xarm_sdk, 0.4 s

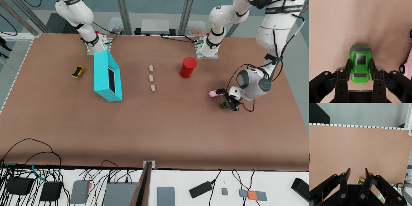R 309 -921 301, 0 0 -100, -100 -2 0, 55. L 547 598 33, 0 -1 -100, -96 -29 0, 38. Camera 840 28 931, -32 0 -95, -2 100 1
right.set_servo_cartesian([308.8, -921.1, 301.3, 179.9, 0.1, -88.6])
right.set_gripper_position(527)
left.set_servo_cartesian([547.1, 598.0, 32.6, 180.0, -0.4, -72.9])
left.set_gripper_position(368)

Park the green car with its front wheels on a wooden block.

right.set_servo_cartesian([308.8, -921.0, 301.3, 180.0, 0.1, -88.6])
right.set_gripper_position(520)
left.set_servo_cartesian([550.4, 530.2, 112.2, 180.3, -1.9, -56.4])
left.set_gripper_position(4)
